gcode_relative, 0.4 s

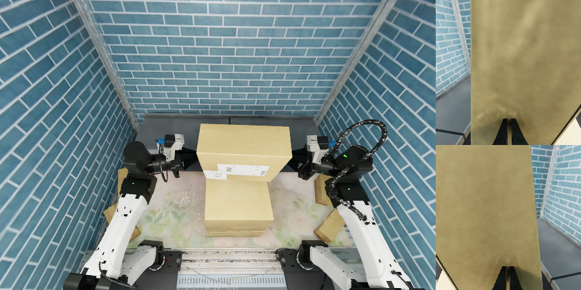R 230 -144 430, 24 97 5, 97 -24 7, 3. L 241 119 416, 20 -98 5, -98 -20 -4, 3. Camera -103 70 881, 64 -2 -77, -1 -100 2

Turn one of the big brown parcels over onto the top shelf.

T1 G91 G1 X10.7 Y-0.5 Z-10.5 A7.4 B23.1 C3.1 S3.3
T2 G91 G1 X10.1 Y0.4 Z-6.9 A-4.4 B22.9 C-2.2 S3.6
